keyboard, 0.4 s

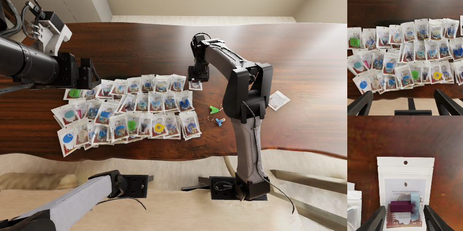R 125 544 470, 1 97 23, 100 0 -2, 58. L -252 256 224, 0 88 47, 100 0 -1, 92. Camera 567, 0 91 42, 100 0 0

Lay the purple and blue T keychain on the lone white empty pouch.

R> d7 r41 s12
